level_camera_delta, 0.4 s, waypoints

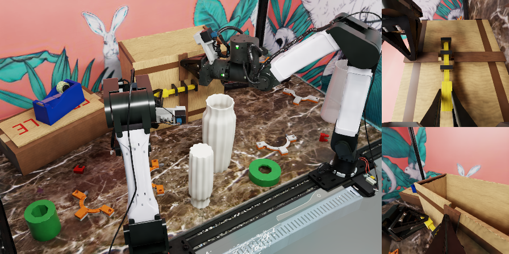R -17 567 1010, -91 9 41, 41 2 91, 0. L -92 647 968, 35 0 94, -1 100 0, 17. Camera 797, 0 62 78, 100 0 0

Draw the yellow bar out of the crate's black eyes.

R501502502500501499500 L484502483498499499486
